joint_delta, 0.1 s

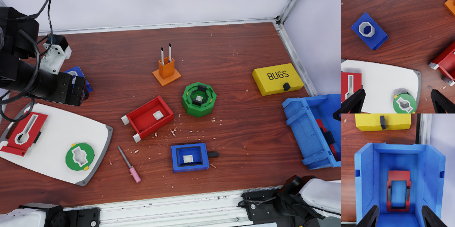R joints -55 76 65 -66 -16 -56, 195 -487 151, 34 0 -94, 6 -100 2, 58. L joints -10 79 74 -62 1 5, 309 249 187, 37 -7 -92, -26 -97 -3, 94. Camera 10 11 617, 44 -5 -90, -9 -100 0

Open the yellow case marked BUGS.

R614546537586511613481 L500500500500500500501
